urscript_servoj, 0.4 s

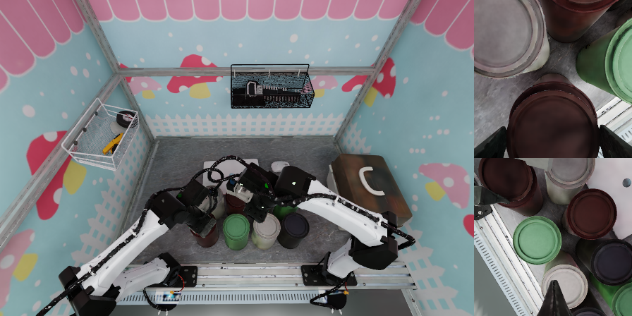R joints 64 92 106 -81 1 1, 158 6 266, 17 33 -93, 89 -46 0, 0. L joints -39 59 60 -73 0 0, 159 177 171, 24 -19 -95, -62 -78 0, 88. Camera -115 47 878, 63 0 -78, -1 -100 0
servoj([1.1090, 1.6104, 1.8484, -1.4214, 0.0093, 0.0118]) # right
rq_move(255) # right
servoj([-0.6855, 1.0240, 1.0464, -1.2740, -0.0044, -0.0077]) # left
rq_move(30) # left

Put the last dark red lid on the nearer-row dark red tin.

servoj([-0.6852, 1.0300, 1.0436, -1.2877, -0.0054, -0.0075]) # left
rq_move(34) # left
